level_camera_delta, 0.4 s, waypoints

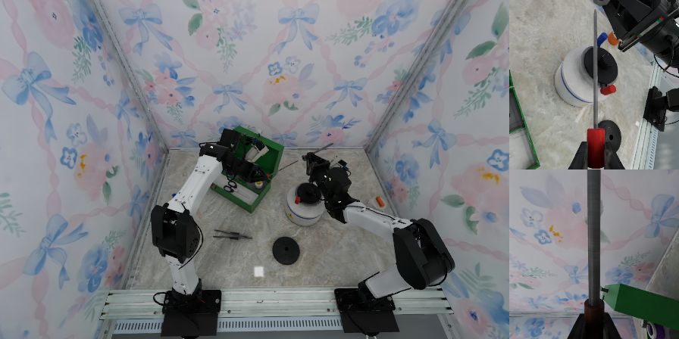R 224 627 556, -26 1 97, 4 100 0, 15. L 39 634 460, 80 59 5, 43 -51 -74, 15. Camera 902, 1 79 61, 100 -1 0

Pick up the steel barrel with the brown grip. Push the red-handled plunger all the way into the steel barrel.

R500501500500500500495 L501496496499500499496
